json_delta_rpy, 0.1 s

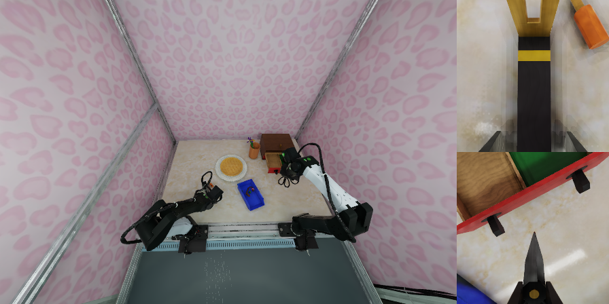R 265 -276 181, 32 -16 -93, -49 -87 -2, 19. L 195 220 16, 48 15 -87, 29 -96 0, 48. Camera -134 87 887, 64 -1 -77, -2 -100 -1

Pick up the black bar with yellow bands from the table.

{"right": {"position": {"x": 10.8, "y": 0.9, "z": 7.2}, "rotation": {"roll": 0.0, "pitch": -0.3, "yaw": 1.1}, "grip": 0.07}, "left": {"position": {"x": -0.2, "y": -0.7, "z": 0.1}, "rotation": {"roll": -0.2, "pitch": 0.0, "yaw": -0.1}, "grip": 0.52}}
